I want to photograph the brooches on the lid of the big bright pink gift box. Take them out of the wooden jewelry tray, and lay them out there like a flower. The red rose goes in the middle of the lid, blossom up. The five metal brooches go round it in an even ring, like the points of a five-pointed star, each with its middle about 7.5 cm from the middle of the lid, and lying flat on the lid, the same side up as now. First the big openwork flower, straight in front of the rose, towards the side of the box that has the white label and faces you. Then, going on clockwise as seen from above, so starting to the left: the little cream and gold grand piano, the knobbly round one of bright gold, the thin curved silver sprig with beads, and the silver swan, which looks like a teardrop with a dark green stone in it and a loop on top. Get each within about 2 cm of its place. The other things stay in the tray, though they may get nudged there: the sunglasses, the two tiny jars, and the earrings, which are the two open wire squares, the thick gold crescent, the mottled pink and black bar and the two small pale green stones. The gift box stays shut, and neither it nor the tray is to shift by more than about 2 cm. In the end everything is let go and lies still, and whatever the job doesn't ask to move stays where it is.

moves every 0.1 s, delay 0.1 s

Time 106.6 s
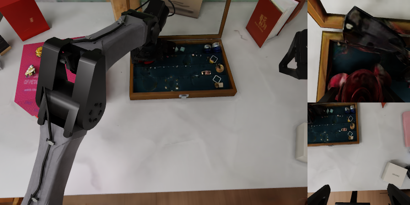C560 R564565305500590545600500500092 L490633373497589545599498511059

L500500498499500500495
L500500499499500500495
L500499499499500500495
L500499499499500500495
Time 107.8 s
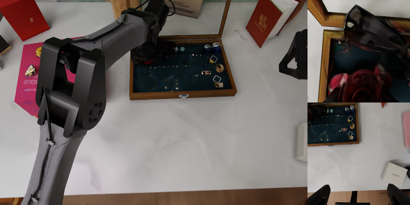C560 R564565305500590545600500500092 L490633373497590543599499511050

L501501501
hold
hold
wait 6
L499502500
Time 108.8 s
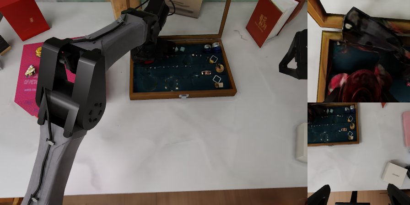C560 R564565305500590545600500500092 L491633373497590544599498511050

L499502499
L499502499
hold
hold
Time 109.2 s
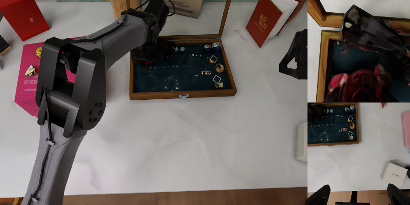C560 R564565305500590545600500500092 L491633373497590544599498511050

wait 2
L502494504502500500500
L503487508504500499500
L503471506504500499500
L502455504503500499500
L497434499503500498500
L492423492
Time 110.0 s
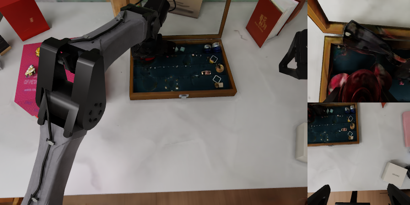C560 R564565305500590545600500500092 L492627375498589546599496511050

L475425481497499500500
L461421475496499500500
L465437477
L464448477
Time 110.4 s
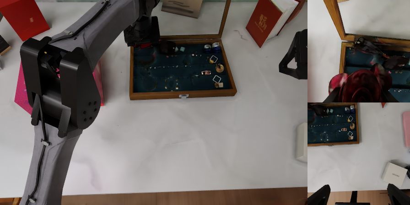C560 R564565305500590545600500500092 L486612373498589545599496513050

L467458477501502499500
L464465474
L472467483503502499500
L472464491506502498500
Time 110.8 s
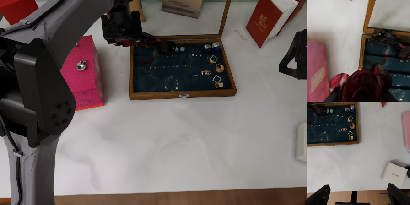C560 R564565305500590545600500500092 L474605365497592540599497514050

L471466491507503498500
L466470485506503498500
L473469490507502499500
L472468492507502499500
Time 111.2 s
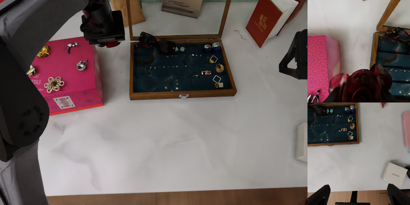C560 R564565305500590545600500500092 L463602361497592540599496515050

L472471491507503499500
L466476486505504500500
L471476489505503500500
L471475490504503500500
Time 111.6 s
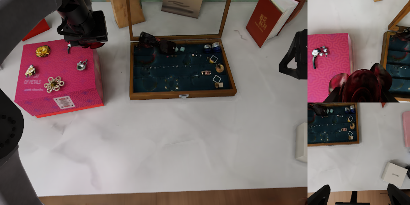C560 R564565305500590545600500500092 L450599357497591540599496517050

L471478489503504501500
L466482484501504501500
L472482485502503501500
L472485484501503501500
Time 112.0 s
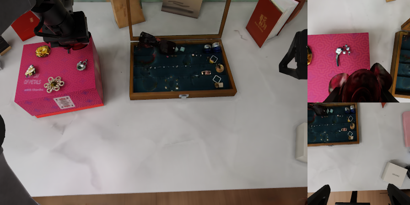C560 R564565305500590545600500500092 L440599355496592540599497517050

L473488482499504501500
L467491481497504501500
L473490483498503500500
L481498483496503500500
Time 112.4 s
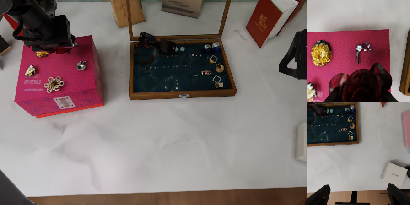C560 R564565305500590545600500500092 L429599352495593538599498517049

L490505483494504499500
L493508484492504499500
L494508486493503499500
L495511488493502499500
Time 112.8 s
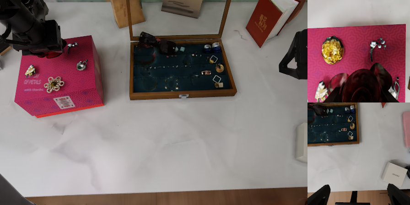C560 R564565305500590545600500500092 L424601350495594534599499516049

L499514490492502499500
L502517490492502498500
L502519491492502498500
L501517491492502498500
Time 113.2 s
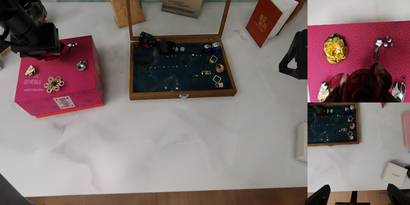C560 R564565305500590545600500500092 L423603349495595532599500516049

L501513492493502498500
L501513492493502498500
L502513492493502498500
L502512492494502499500
